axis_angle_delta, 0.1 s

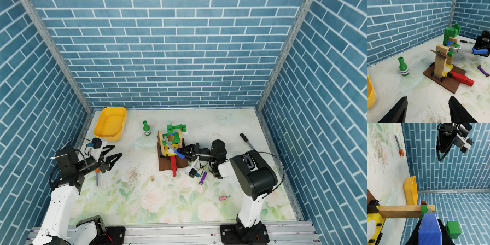R 314 -32 170, 16 99 1, -1 -1 100, 17. L 287 244 226, 68 -68 -27, -71 -71 1, 55. Camera -126 -45 914, 64 -1 -77, -2 -100 0

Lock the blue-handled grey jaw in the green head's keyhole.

right position: 1.9 -1.7 0.2; rotation: 0.00 0.27 -0.96 3.7; gripper: 1.5
left position: 0.0 0.0 0.0; gripper: 5.6
